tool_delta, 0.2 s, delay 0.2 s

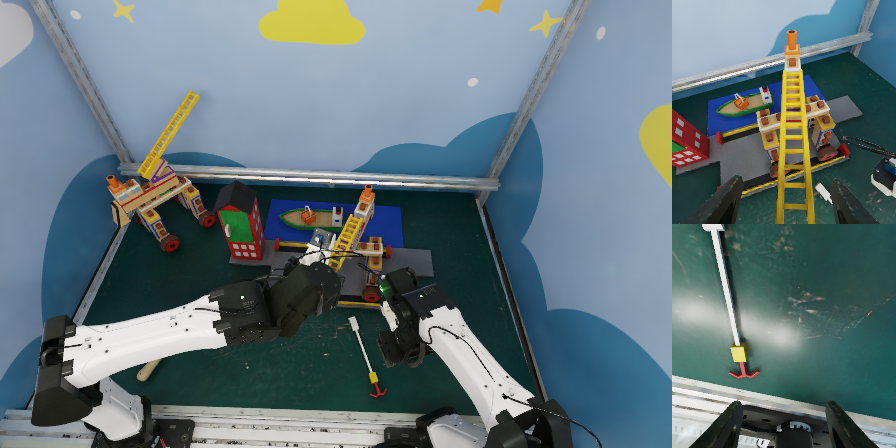R 170 801 272, 1 100 -1, 95 -1 30, 58. L -3 615 382, 33 48 81, 92 3 -38, 63. Camera 901, 3 78 62, 100 -3 0

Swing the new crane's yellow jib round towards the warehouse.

R499500500500500500501 L484503497499489498501
